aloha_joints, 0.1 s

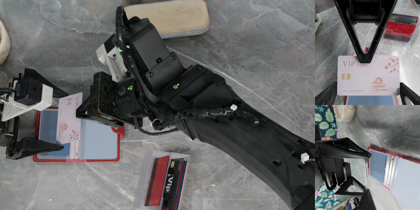R joints 37 130 100 -20 -38 54, 395 111 89, 4 80 -60, -4 -60 -80, 1. L joints 0 128 89 -57 61 96, 392 160 63, -6 -87 -49, -100 6 2, 94. Camera 156 1 752, 34 -2 -94, -6 -100 0
[0.002, 2.233, 1.550, -0.996, 1.063, 1.678, 0.99, 0.641, 2.265, 1.749, -0.343, -0.665, 0.939, 0.01]

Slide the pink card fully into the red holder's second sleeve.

[0.020, 2.266, 1.562, -1.034, 1.146, 1.744, 1.00, 0.641, 2.265, 1.749, -0.343, -0.665, 0.939, 0.00]
